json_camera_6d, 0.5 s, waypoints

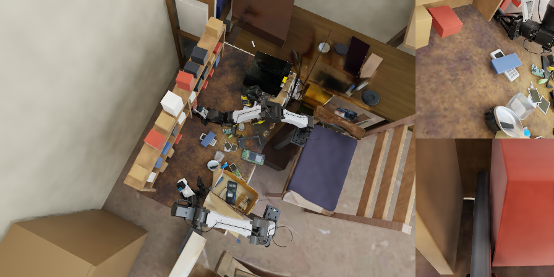R -71 -157 1376, -82 -26 51, 42 -88 21, 12. L -72 216 1091, -6 -69 72, 84 -42 -33, 73. Camera 1325, 0 -24 -97
{"right": {"position": [-0.071, -0.157, 1.376], "rotation": [-0.397, -0.385, -0.833, 0.417, -0.884, 0.210], "gripper": 0.012}, "left": {"position": [-0.072, 0.216, 1.091], "rotation": [-0.532, -0.587, -0.610, 0.845, -0.420, -0.332], "gripper": 0.073}}

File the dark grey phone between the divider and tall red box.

{"right": {"position": [-0.078, -0.155, 1.378], "rotation": [-0.400, -0.381, -0.833, 0.409, -0.888, 0.210], "gripper": 0.000}, "left": {"position": [-0.072, 0.216, 1.091], "rotation": [-0.531, -0.587, -0.611, 0.845, -0.420, -0.331], "gripper": 0.074}}
